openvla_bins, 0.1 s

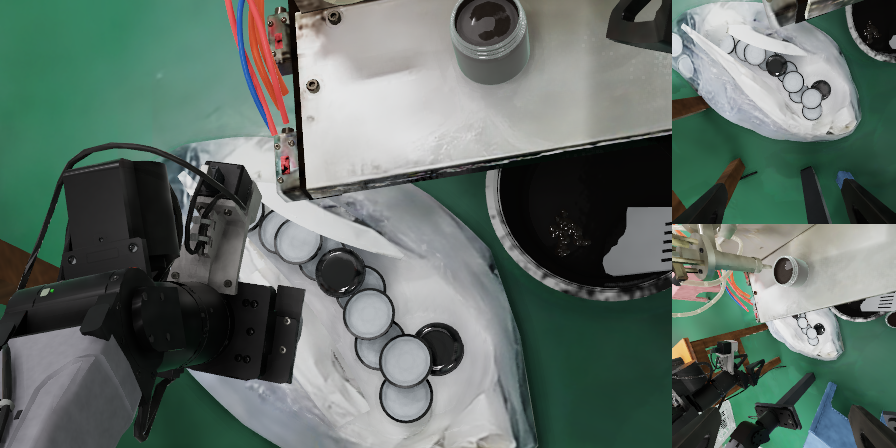R 186 -88 461, -32 4 95, 91 27 30, 92. L -74 75 726, 26 7 96, 96 12 -27, 83. Camera 1013, -25 -30 -92

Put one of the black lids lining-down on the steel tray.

127 128 128 125 126 131 255 131 131 133 126 128 130 228
